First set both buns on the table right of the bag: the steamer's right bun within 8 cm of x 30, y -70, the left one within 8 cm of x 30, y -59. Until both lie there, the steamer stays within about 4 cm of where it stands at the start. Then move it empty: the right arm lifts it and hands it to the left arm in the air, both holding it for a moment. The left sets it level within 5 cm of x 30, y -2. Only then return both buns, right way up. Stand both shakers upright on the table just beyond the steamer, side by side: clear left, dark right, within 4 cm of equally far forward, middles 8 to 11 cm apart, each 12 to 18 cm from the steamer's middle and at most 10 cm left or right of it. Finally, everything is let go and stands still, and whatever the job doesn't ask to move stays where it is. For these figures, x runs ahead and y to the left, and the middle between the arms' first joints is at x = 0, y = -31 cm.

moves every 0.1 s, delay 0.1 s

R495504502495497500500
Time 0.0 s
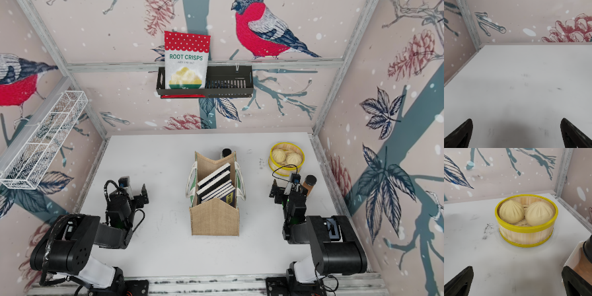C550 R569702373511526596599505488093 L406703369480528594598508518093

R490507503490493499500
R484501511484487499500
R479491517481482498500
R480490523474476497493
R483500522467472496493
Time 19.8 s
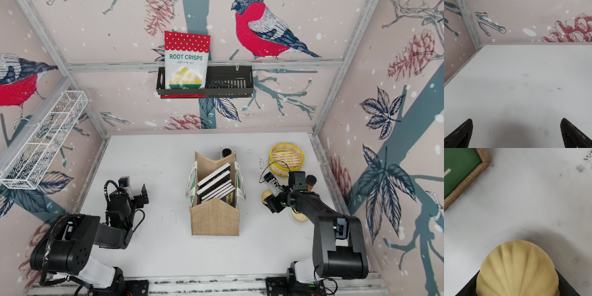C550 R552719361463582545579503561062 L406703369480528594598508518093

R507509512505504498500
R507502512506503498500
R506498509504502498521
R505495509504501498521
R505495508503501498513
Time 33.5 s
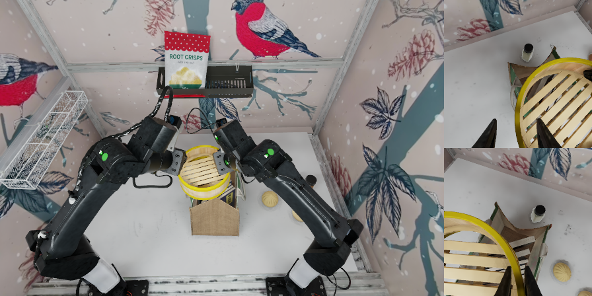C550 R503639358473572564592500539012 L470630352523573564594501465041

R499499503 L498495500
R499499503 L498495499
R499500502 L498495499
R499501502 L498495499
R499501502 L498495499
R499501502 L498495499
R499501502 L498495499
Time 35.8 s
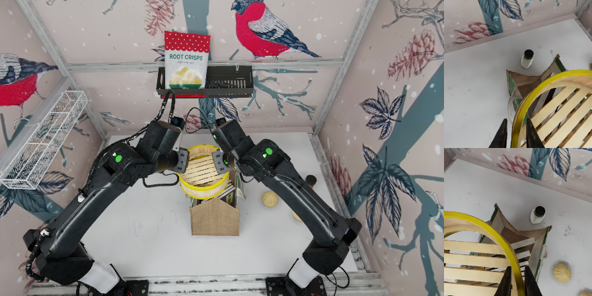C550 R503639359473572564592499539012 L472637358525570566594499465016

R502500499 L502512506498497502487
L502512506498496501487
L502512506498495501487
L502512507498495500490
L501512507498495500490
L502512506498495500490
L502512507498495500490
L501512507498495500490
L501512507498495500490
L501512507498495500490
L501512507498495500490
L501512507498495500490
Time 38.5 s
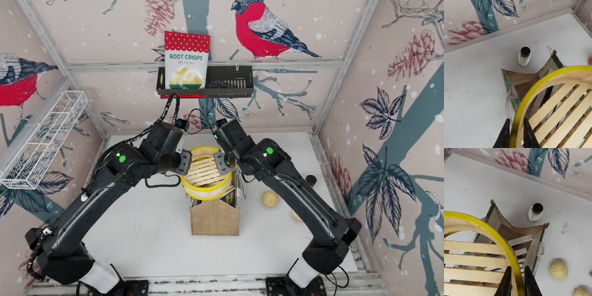C550 R504641359475574563592497539012 L474638358527571565593499462013

R495496500501500503490 L495505505499495502490
R495496500501500503490 L495505505499495502490
R495495500501500503490 L495504505499495502490
R495495500501500503490 L495504505499495502490
R495495500501500503490 L495504505499495502490
R503500499499500500529 L499502502500499501490
R511505498497501496529 L503500499500504500490
R510506497496500496522 L504499499500504501490
R509507496496499496500 L506491495502509499490
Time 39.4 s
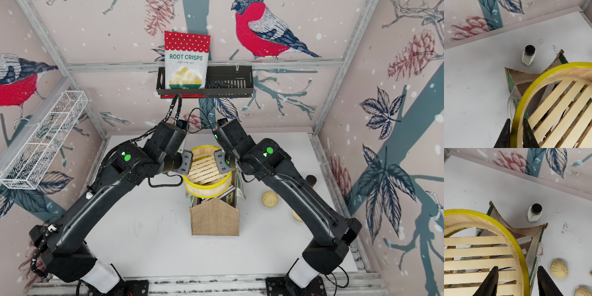C550 R505640359476573564593498537040 L473642359522573564594500467012

R512501488497499494500 L505484492503509498490
R517496482497499493500 L505483491503510498490
R524481474499498495500 L505483491503510498490
R528469467501496497500 L505483491503510498490
R542489473501493499511 L499479490504512496490
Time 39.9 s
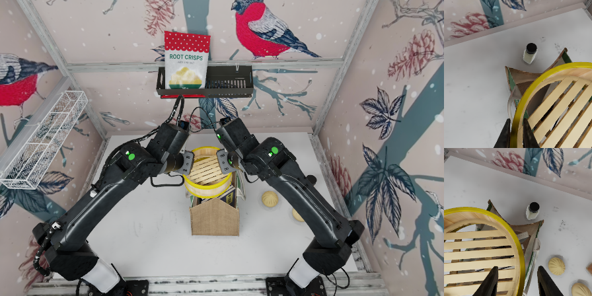C550 R508636356476573564593498537040 L473643360521574564595500468012

R555516483500491500511 L493475489505514495490
R565544488497491497514 L472473490506515495490
R561549493498489498509 L456472488507516495490
R551548492500487499513 L441474489507516496490
R548548491501487500509 L437478489508517497490
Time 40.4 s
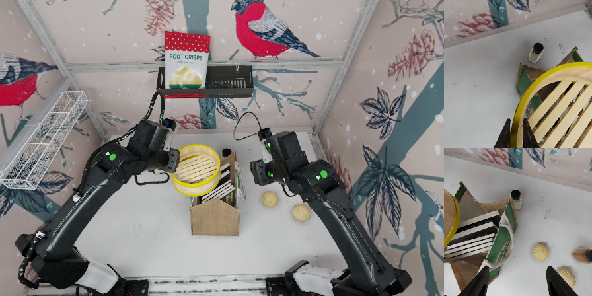C550 R535643350476572565594502533061 L460641361523573564595498468012

R544549487503487501512 L437486492508518498490
R541549484505487501508 L441493494509519499490
R538553484507487501509 L447505497510519499490
R536554485509487501506 L453514500512520500490
R534556489511488501506 L467531499513520500490
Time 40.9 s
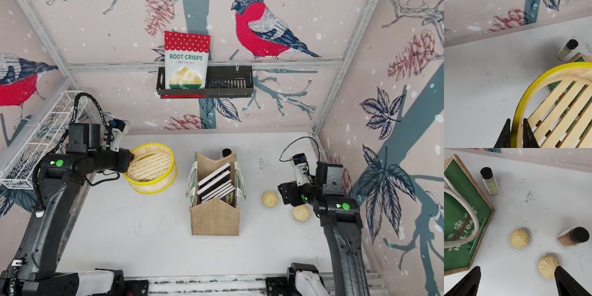C550 R561665345478570568596504528079 L423645362520572566596497473012

R534556492512488501500 L478540501514520501490
R534560494513490501500 L489547501515519501490
R535562496514491501500 L492547503516518501490
R527561499512492501500 L493550506516517501490
R521559501511493501500 L493554508515516501490
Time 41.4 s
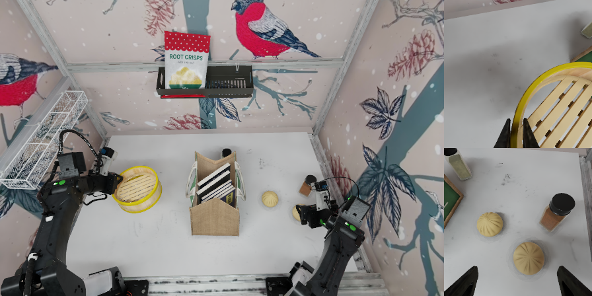C550 R582692341480564574598506521083 L406676359523574563596495472012

R505543503507493501500 L496552508515515501490
R495530503503494501500 L498551508514514501490
R492513503503494500500 L504536507514513500490
R491507500502495502500 L508522509513513500490
R491503499501496502500 L512508509513513500490
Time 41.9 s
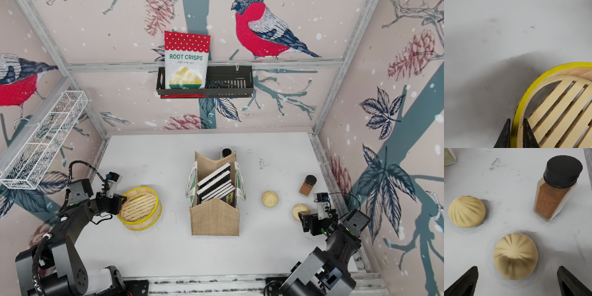C550 R587707342479562576597505522083 L401707356524575561595493471012

R492499499501496502500 L513503507511513499490
R491500498500496503500 L514497505510512498490
R490501497500496504500 L514491505509512498490
R490501497500496504500 L514492501506510498490
R490501497500496504500 L514493499504509498490
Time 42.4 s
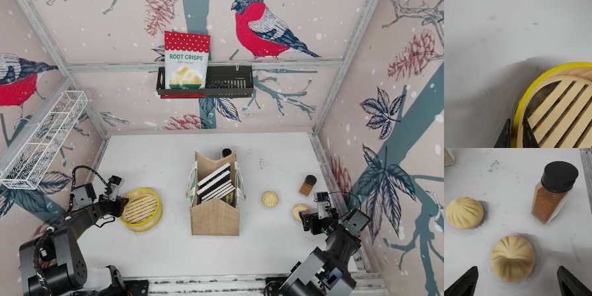C550 R588706343480561577597503523083 L400711358524573564595496469012

R490501497500496504500 L514493499504509498490
R490501497500496504500 L514493499503509498490
R491501497500496504500 L514493499503509498490
R492502497500497503500 L514493499504509498490
R495502498500497502500 L513493499504509498490
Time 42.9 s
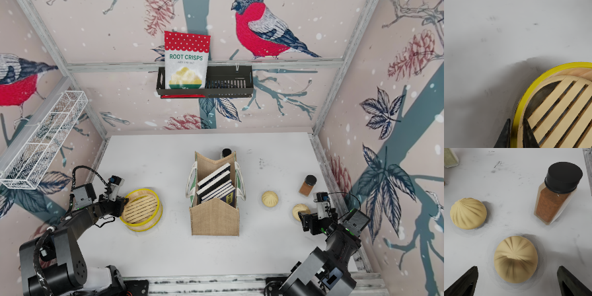C550 R586706342478560577597505524083 L400711358524573564595496469012

R496502498 L514493499504509498490
R497502498 L514493499503509498490
R497502498 L514493499503509498490
R497502498 L514493499504509498490
R498502498 L514493499503509498490
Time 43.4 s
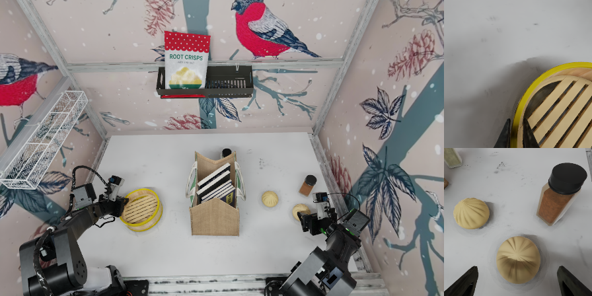C550 R586706342476560577597505526083 L400711358524573564595496469011

R498502498 L513493499504509498490
R498502498 L513493499503509498490
R498502498 L514493499503509498490
R498502498 L514493499503510498490
R498502499 L514493499503510498490
R497502499 L514493499504509498490
R498502499 L514493499504510498490
R499502498 L514493499503510498490
R500505502500500499500 L510495499502506498529
R501509506501500498500 L507497500501503498529
R500518511502500497500 L507497500501504498522
R498528513501501497500 L508496500502505499500
R497531512 L509489493501508498500
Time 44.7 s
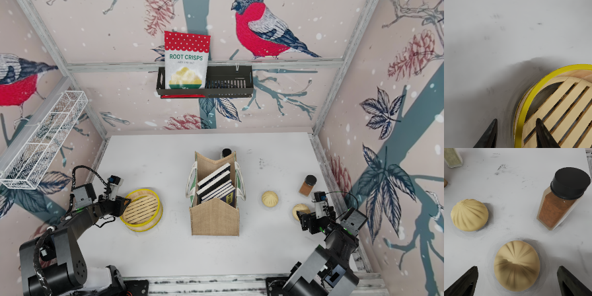C550 R586707344476558578596503528083 L400712358523573564596495472039

R500527512500503498500 L509481487501509497500
R504521511501503497500 L501460481506509497500
R504520510500503498500 L494438481514510497500
R501519506499503499500 L473442484525508497500
R499519502498502500500 L459459486532506497500
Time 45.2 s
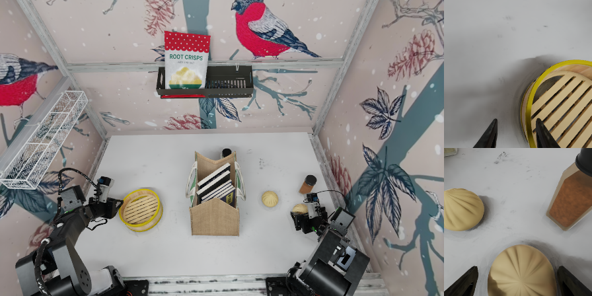C550 R583718349474559577596504529083 L393703353519571568597495478039

R499514500498503500500 L467483486525505496500
R501509499498502500500 L483492490520507497500
R501506498499502499474 L503487499516512500500
R501506497498502499474 L511483503513513502500
R501507497498502500487 L515484504511513502500
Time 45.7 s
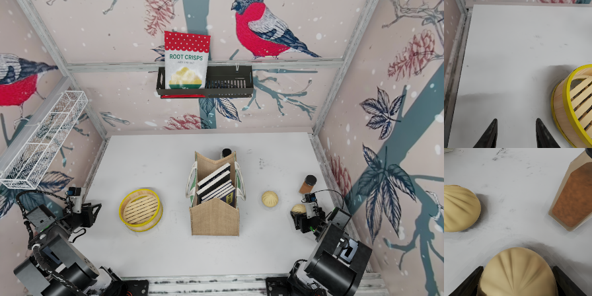C550 R582720350475559577596504529067 L376701347514557581599493488039

R500507496498502500495 L516486503509512502500
R500507496498502500495 L515487503509511502500
R500507496498502500495 L515488502508511502500
R499507496498502500505 L514486502507510502500
R499507496 L514484502507509503500
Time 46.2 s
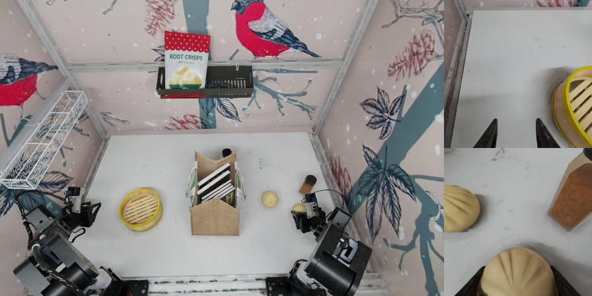C550 R582720350475559577596503528063 L376700347514555582599494487039

R499507496497502500500 L514485502507509503500
R500507496 L514485502507509503500
R499499495497501501500 L514486502506510502500
R498490494496501503500 L513487501506509502500
R498472495496501502500 L513487502506509502500
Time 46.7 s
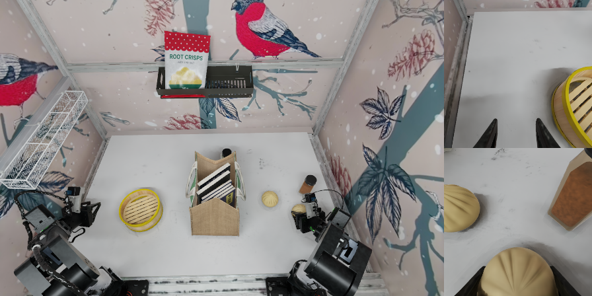C550 R582720349475559577596504528063 L376699347514555583599495487039

R500455498498501501500 L514487502506509502500
R502456500500501499500 L514487502506510502500
R501466499499501500500 L514487502506510502500
R498489495496501502500 L514487502506509502500
R497501494495501503500 L514487502506509502500
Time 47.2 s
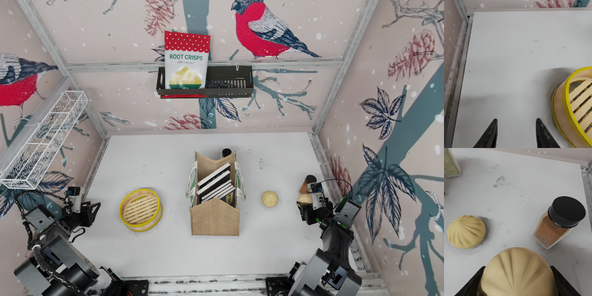C550 R584702352478556580596498528063 L376699347514555583599495487039

R498508494496501503500 L514487502506509502500
R500510496496501503500 L513487501506509502500
R501508497497501502500 L513487501506509502500
R500508497497501502500 L513487502506509502500
R500505497 L514487502506510502500
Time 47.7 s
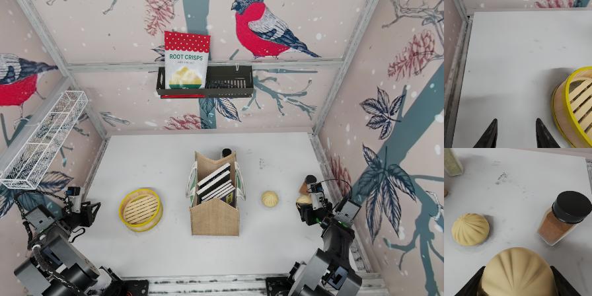C550 R583703351476558578596502528063 L376699347514555583599495487039

R500505498 L514487502506510502500
R500505497 L514487502506510502500
R500505498 L514487502506509502500
R500505498 L514487502506509502500
R500505498 L513487502506509502500
R501505497 L512488501506509502500
R501505497 L512488501506509501500
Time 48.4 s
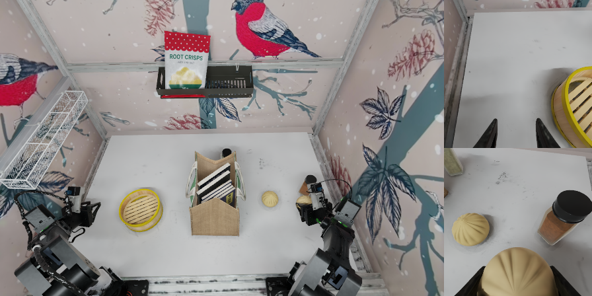C550 R583703351476558578596502528063 L376699347514555583599496486039

R501505497 L512488502506509501500
R500505498 L513488502506509501500
R500505498 L512488502505508501500
R500505498 L512488502505508501500
R500505498 L512488502505508501500
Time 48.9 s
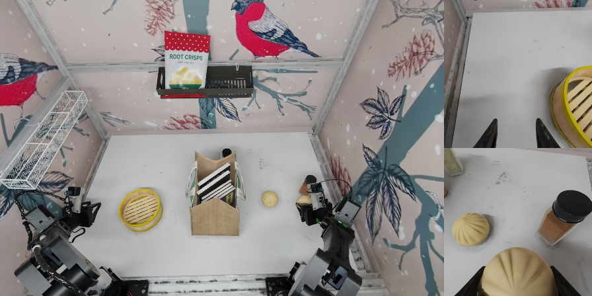C550 R583703351476558578596502528063 L377699347514555583599495486039

R500505498 L511488502506508502500
R500505498 L511488502506508502500
R500505498 L509488502505507502500
R500505498 L508490502505506501500
R500504498 L508490502505506501500
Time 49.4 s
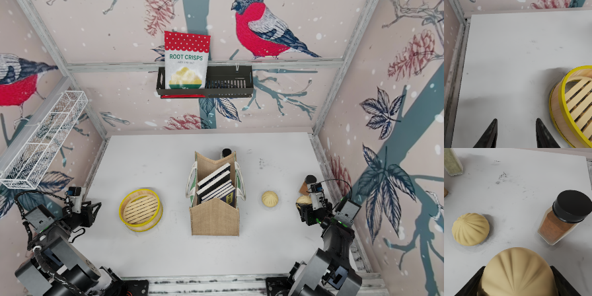C550 R583703351476558578596502528063 L377698347515554583599496484039

R501504498 L508490502505506501500
R500504498 L508490502505506501500
R500504498 L508490502505506501500
R500504498 L508490502505506501500
R500504498 L508491502504506501500
R500504498 L507491502504506501500
R500504498 L506492502504505501500
R500504498 L505492502504504501500
R500504498 L504492502503504501500
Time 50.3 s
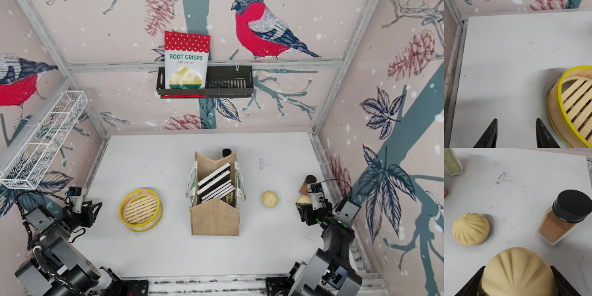C550 R583703350476558578596502528063 L378698347517553583598496482039

R500504498 L504492502503504501500
R500504498 L504493502503503501500
R500504498 L504493502503503501500
R500504498 L504493502503503501500
R500503498 L503493502503503501500
R500503499 L503493502503503501500
R500503499 L503493502503503501500
R500503499 L503493502503503501500
R500502499 L504493502503503501500
R500502499 L503494502503503501500
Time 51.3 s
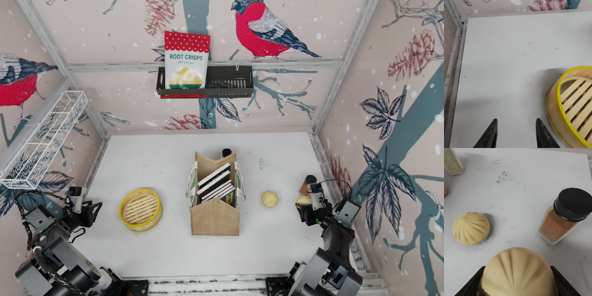C550 R583704350476559577596503528063 L379697347518552583598496481039

R500502499 L502495502502502501500
R500502499 L502496502
R500502499 L501497502
R500502499 L501497502
R500502499 L501497502
L501497502
L501497502
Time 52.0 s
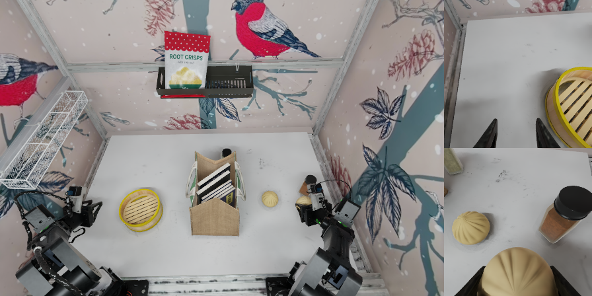C550 R583704350476559577596503528063 L379697347518552584598497480039

L501497502
L501497501
hold
hold
hold
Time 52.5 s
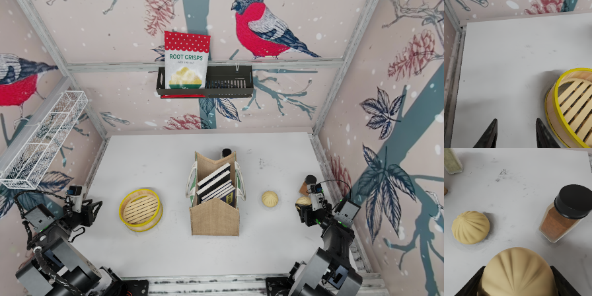C550 R583704350476559577596503527063 L379696348519551584598498479039

hold
R496493499499501501500
R491486498497501502500
R481466499497502502500
R472448502497502501500
R465431504499502499500
R462428503498503500500
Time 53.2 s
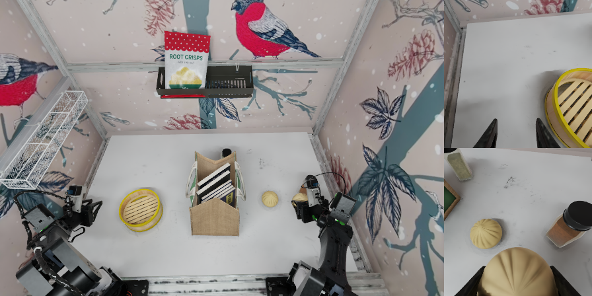C550 R576694350475560576596503529063 L379696348519551584598498479039

R460431501497505501500
R460434500497506501500
R459440502496507500500
R458443505496507499500
R453447506498507499500
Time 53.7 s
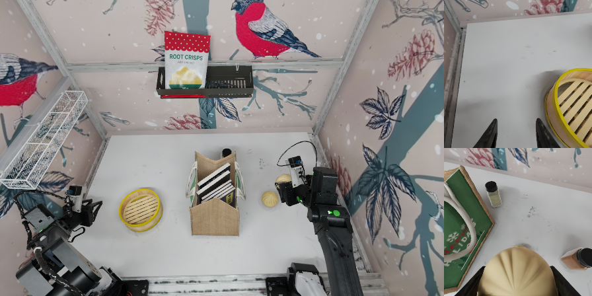C550 R556667352472559576594501534063 L379696348519551584598498479039

R450449507500507499500
R442458504501506499500
R438462503503505500500
R433468502505505501500
R430473502506505503500
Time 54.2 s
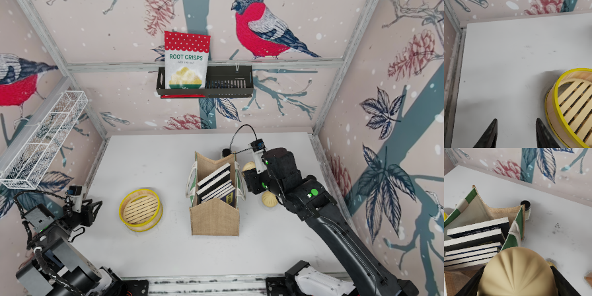C550 R523648352465560572590500544063 L379696348519551584598498479039

R427480499506505503500
R426482497506505503500
R426484495506506503500
R427487493506506502500
R427491491505506502500
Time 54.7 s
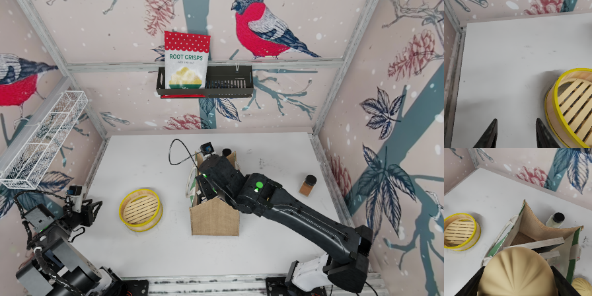C550 R488646346462560570587498549063 L379696348519551584598498479039

R427494489505506502500
R425502490505506503500
R425510492504506504500
R427522497504506505500
R428530501504505506500
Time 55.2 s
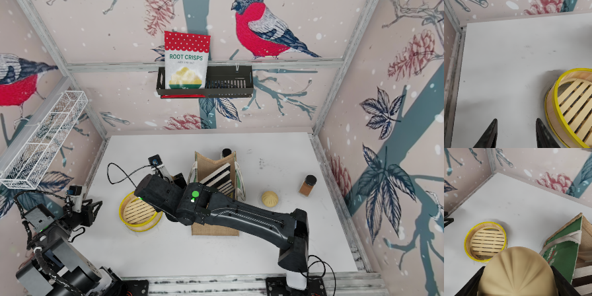C550 R457649340461558571587497550063 L379696348519551584598498479039

R435540505505504506500
R438545508505504507500
R445551511505503507500
R447554513505502508500
R455554517504501506500
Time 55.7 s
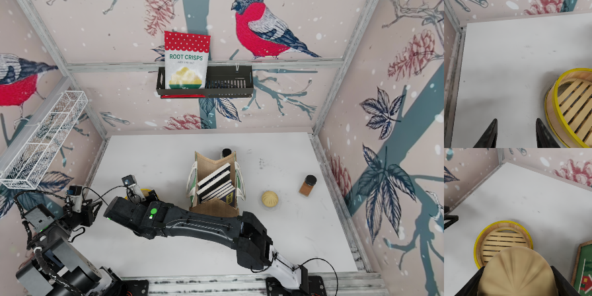C550 R430676340463559572587496548063 L379696348519551584598498479039

R461554521503500505500
R472538523503500504500
R479520522503500504500
R486499518503500505500
R488487513504500506500
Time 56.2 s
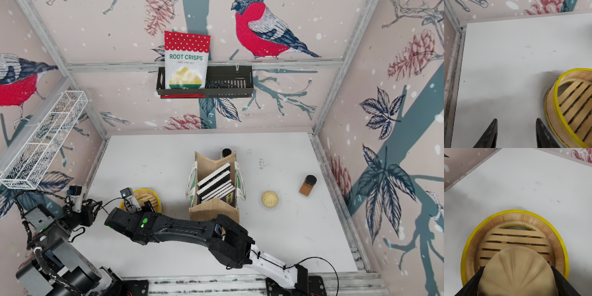C550 R420699344463560571587496549063 L379696348519551584598498479039

R492486506503500504500
R496488503503500502500
R496489501502500502500
R497492501
R497492501
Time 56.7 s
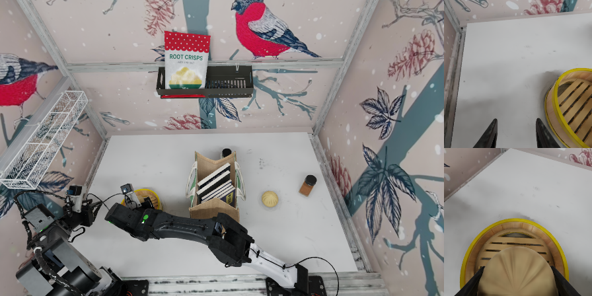C550 R419698346462558572588498548063 L379696348519551584598498479039

R497492502
R497492501
R497492501
R497492501
R497492502
R497492501
R497492502
R497492501
R497492502
R497492502
R494497508503500501500
R492503515504500500500
R487509525505501500500
R483519531505501500500
R484523534505501500500
R487523531505501500500
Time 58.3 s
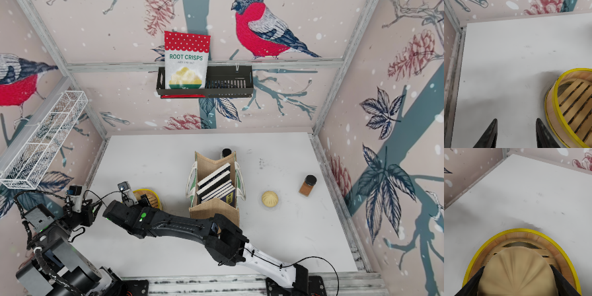C550 R414700351461556573588498548063 L379696348519551584598498479039

R489518522505500501500
R489514515504500502500
R491513510503500502500
R491513507503500502500
R494515507
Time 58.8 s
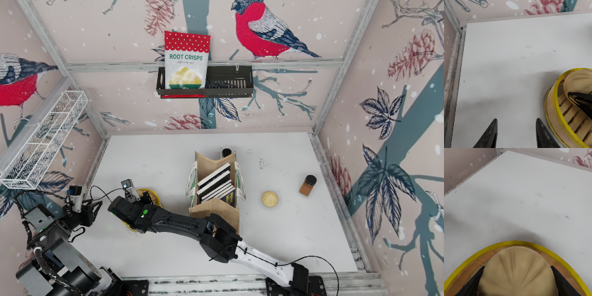C550 R412708359463554575589497546063 L379696348519551584598498479039

R495515507
R496510507
R497507505
R497505502501499500516
R497504499500499500516
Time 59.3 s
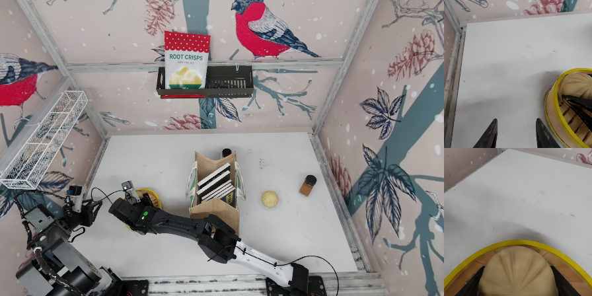C550 R411711359462553576589498546066 L379696348519551584598498479039

R498505500500499500511
R499505501
R500505502
R500504502
R500504503
